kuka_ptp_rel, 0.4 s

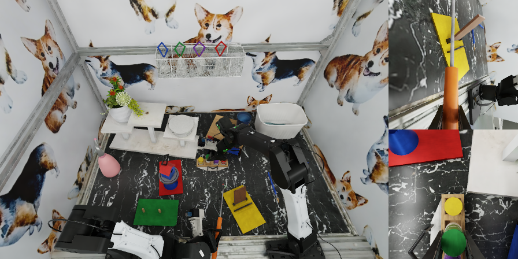R joints 27 125 96 -43 -30 -55, 393 -8 62, 1 57 -82, 100 -5 -2, 25. L joints -97 77 18 22 -35 -89, 57 -15 75, 49 -72 -49, -9 -60 79, 16. Camera -129 67 884, 65 -1 -76, -3 -100 -1

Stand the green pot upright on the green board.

R: PTP_REL {A1 -0.04, A2 0.11, A3 0.14, A4 0.01, A5 -0.02, A6 -0.03}
R: GRIP(0.0)
L: GRIP(0.0)
